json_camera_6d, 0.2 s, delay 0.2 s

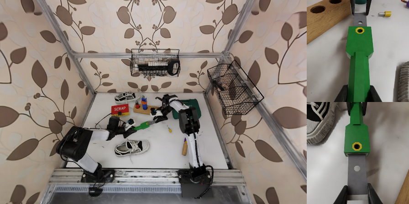R 17 147 971, -65 67 37, -39 -71 59, 29. L -146 212 936, 77 9 63, 41 70 -59, 28. Camera 912, -1 -63 -77
{"right": {"position": [0.017, 0.147, 0.971], "rotation": [-0.655, -0.233, -0.719, -0.392, -0.709, 0.587], "gripper": 0.029}, "left": {"position": [-0.146, 0.212, 0.936], "rotation": [0.495, -0.713, -0.497, 0.407, 0.696, -0.592], "gripper": 0.028}}

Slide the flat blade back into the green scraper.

{"right": {"position": [-0.003, 0.154, 0.965], "rotation": [-0.656, -0.237, -0.717, -0.388, -0.709, 0.589], "gripper": 0.000}, "left": {"position": [-0.145, 0.212, 0.936], "rotation": [0.494, -0.712, -0.499, 0.406, 0.696, -0.592], "gripper": 0.000}}
